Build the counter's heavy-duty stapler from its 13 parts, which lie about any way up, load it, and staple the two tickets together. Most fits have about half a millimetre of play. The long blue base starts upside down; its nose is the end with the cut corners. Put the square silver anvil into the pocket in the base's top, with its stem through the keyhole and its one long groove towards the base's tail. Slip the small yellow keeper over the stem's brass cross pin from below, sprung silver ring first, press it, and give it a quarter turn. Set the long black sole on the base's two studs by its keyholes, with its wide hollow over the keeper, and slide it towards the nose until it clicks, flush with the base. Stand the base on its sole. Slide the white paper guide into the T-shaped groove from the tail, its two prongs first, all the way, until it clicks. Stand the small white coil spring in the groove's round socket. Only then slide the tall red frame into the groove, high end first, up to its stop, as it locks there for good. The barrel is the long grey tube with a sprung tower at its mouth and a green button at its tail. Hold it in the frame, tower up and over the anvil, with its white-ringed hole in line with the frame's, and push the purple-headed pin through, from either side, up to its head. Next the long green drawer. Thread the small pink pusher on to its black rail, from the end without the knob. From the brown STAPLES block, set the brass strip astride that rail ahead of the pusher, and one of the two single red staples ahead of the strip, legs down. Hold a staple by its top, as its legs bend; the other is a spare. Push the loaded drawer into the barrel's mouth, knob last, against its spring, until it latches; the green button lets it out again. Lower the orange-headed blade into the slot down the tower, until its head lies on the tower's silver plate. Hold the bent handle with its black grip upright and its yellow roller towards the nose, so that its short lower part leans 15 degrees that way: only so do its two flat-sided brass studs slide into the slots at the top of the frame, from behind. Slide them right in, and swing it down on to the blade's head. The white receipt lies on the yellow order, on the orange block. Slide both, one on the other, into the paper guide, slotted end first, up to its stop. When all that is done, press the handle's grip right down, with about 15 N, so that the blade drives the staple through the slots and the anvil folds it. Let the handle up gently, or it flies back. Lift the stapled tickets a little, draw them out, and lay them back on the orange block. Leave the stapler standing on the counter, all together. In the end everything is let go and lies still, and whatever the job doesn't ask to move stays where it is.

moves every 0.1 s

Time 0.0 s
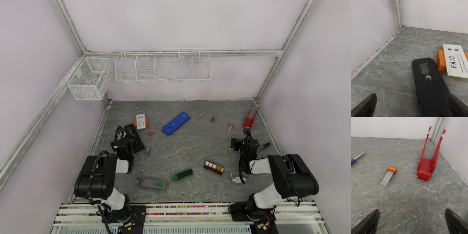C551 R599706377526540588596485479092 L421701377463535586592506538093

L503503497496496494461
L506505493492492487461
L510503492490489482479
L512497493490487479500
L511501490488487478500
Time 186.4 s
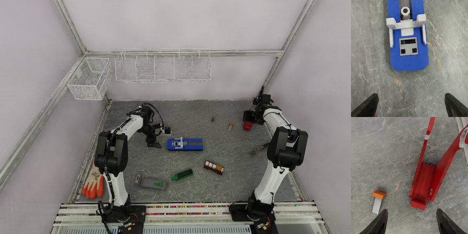C551 R614700405505588547598505481068 L478704371549587501491506401089

R526497519503530494500 L516508503494493469500
R522494517504524494500 L517509501494495475500
R518495516504517495500 L519510499495498482500
R514495516505511495500 L519509498497500488500
R511495516505508495500 L518509496498501491500
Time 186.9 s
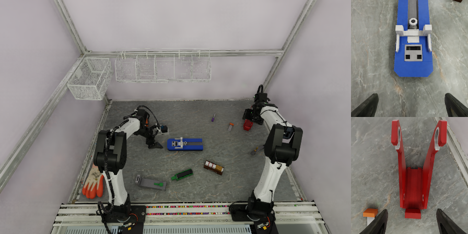C551 R619704408517590541591502458068 L480706372565576502500503400089

R509494515505506495500 L517510495497501492500
R509493516506505495500 L515509494497501492500
R510493516506504496500 L514507494497501492500
R511494517506504496500 L513506494497501493500
R512494517506503496500 L513505495497502493500
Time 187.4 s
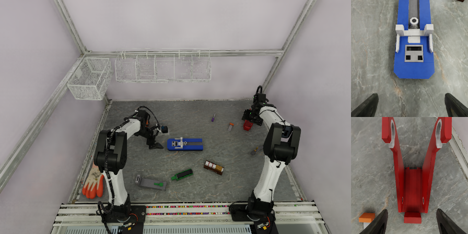C551 R619707409518590539590501456068 L480707372566575503500503400089

R511492516506503495500 L513505495497502493500
R510489515507503495500 L511504495497502493500
R509486516507503495500 L507502496498501495500
R510486516507503495500 L504499499499500497500
R510486515507503495500 L502498500
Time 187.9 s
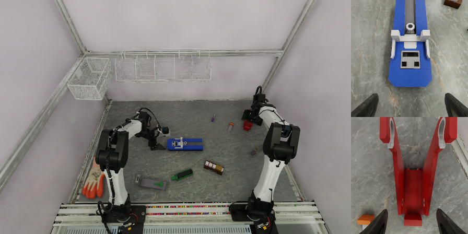C551 R620707409518590539590501456068 L483709371570571500499500400089

R510487514507503495500
R509489512506503496500
R507492509505502497500
R504495506503501498500
R502498503
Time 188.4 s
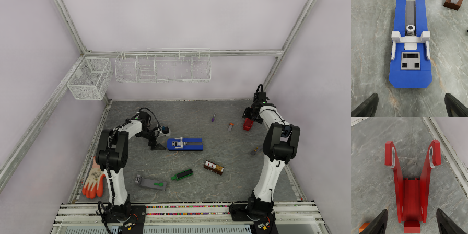C551 R622704413523587544589500454068 L484709371570571500499500400089

hold
hold
hold
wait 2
R500508504 L506505502
R502515508501500501500 L512511504501499500500
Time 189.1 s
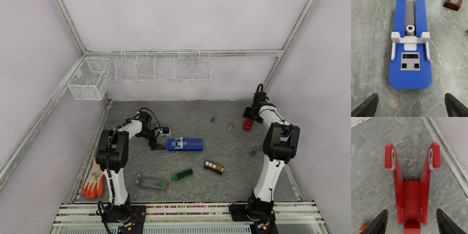C551 R622705413523587544589499454068 L484709371570571500499500400089

R502514508 L511511504
R502514507 L510513505
R502511507 L507513506
R501507506 L505510507
R502508506 L506511505
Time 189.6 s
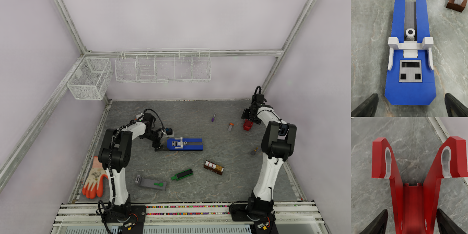C551 R623710416523587544589499454068 L489712371571570500499500400089

R502507505500499501500 L505511505
R502508505 L505511504
R502505503 L503510504
R500503501 L503510503
L502510502
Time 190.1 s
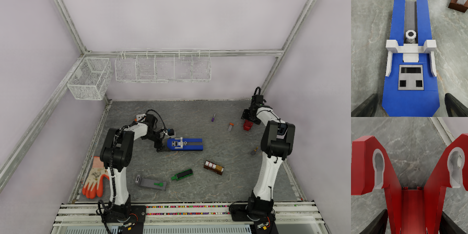C551 R623713417523587543589499454068 L491714371571570500499500400089

L503511501501500502500
L502510502
L500508504
L498506504
L498505505
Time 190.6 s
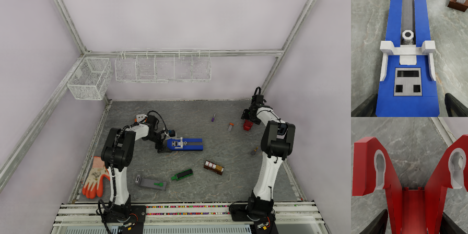C551 R623713417522587544589500454068 L493715370571570499499500400089

L498505504
L497505504
L497505504
L498505502
L498503501
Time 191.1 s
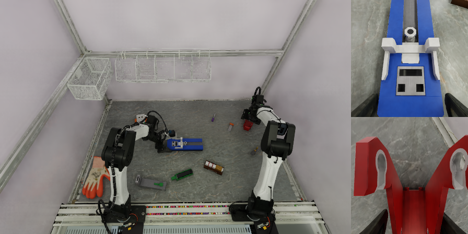C551 R623713417522587544589500455068 L492716371571571500499501400089

hold
hold
hold
hold
R501500500500501500460 L500499500500500500460
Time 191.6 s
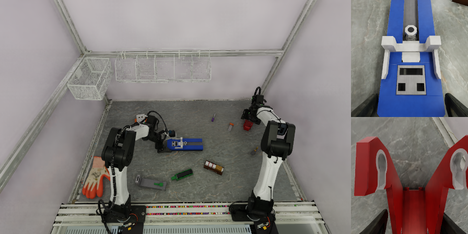C551 R623713417522587544589500455059 L492717371570571500499501400081

R500500500500500500460 L500499500500500500460
R500500500500500500460 L500499500500500500460
R500500500500500500460 L500499500500500500460
R500500500500500500460 L500499500500500500460
R500500500500500500460 L500499500500500500460
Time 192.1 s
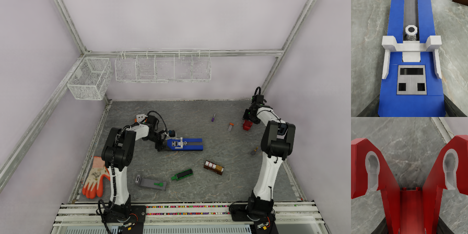C551 R623713417522587544589500455049 L492717371570571500499501400072

R499492498
R498484496498500500490
R491476493499491500490
R484468492500483500490
R477464487501475500490
R473458482502472500490
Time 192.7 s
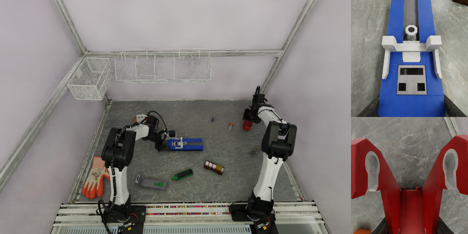C551 R619710415515589544595500468049 L492717371570571500499501400072

R469459479503470500490
R467464478503470500490
R466472476502470500490
R466477474501470500490
R466480472500470500490
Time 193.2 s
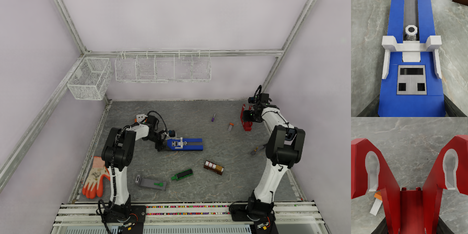C551 R611701408499588548600500501049 L492717371570571500499501400072

R465481471501470500490
R462482470501469501490
R460484469501469501490
R458486469501469501490
R458488468501469502490
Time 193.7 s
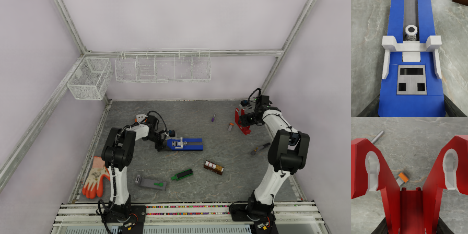C551 R600698399484588545594500534049 L492717371570571500499501400072

R458491466501469502490
R458492466501469502490
R458494465501469502490
R457495465501469502490
R457497465500470502490
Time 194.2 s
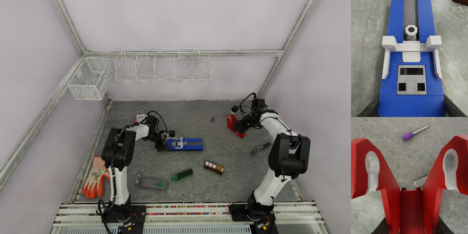C551 R589698391471588538579499562049 L492717371570571500499501400072

R457499464500470502490
R458500464500470503490
R459501464499470503490
R460502465499470503490
R459503465499470503490
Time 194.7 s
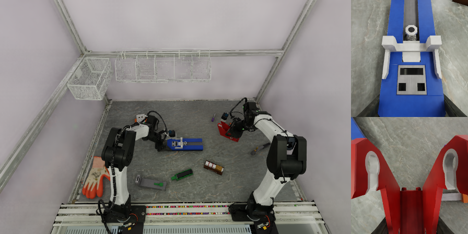C551 R576700383461588527553497585049 L492717371570571500499501400072

R459505464498471503490
R460507464497471503490
R461508465496471503490
R464511467495472503490
R473511471494479503490
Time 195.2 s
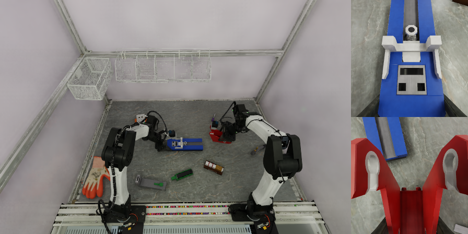C551 R562703375455588513518494598049 L492717371570571500499501400072

R476512475493482503490
R479509479494485503490
R478508480494486503490
R482504483495489504490
R484499486495493504490
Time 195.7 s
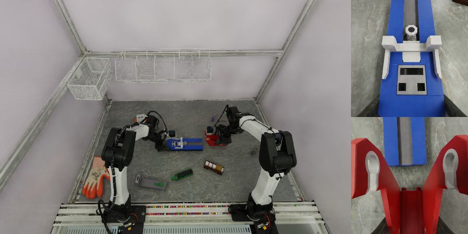C551 R557708372454589505503496600049 L492717371570571500499501400072

R485497489495497504490
R484497490494499504490
R486498489494499503490
R486499490494499503490
R486499490494500503490
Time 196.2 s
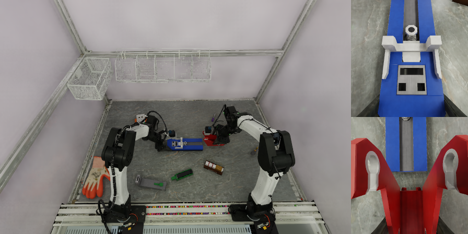C551 R553707372454589504499495600049 L492717371570571500499501400072

R485499491494499503490
R488499490494500503490
R491498490494500503490
R493498490494501503490
R494498489494501503490
